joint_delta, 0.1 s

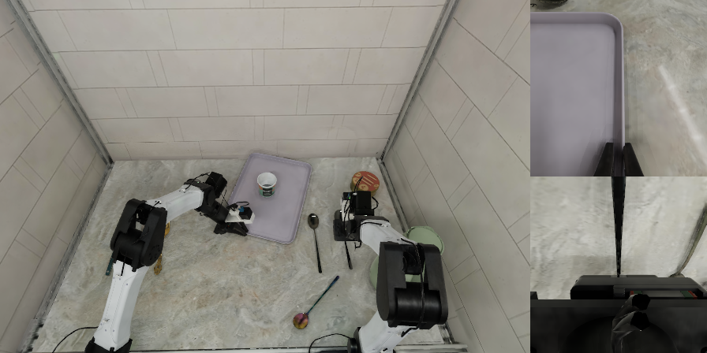R joints -6 94 50 -18 -4 -3, 372 -330 43, 47 1 -88, 1 100 1, 4. L joints -23 139 105 -48 45 81, 391 1 17, -20 -69 -70, -95 30 -2, 9. Camera -110 -64 889, 65 -1 -76, -2 -100 0

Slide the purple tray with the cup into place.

R500500500500500500496 L486441418555483428495
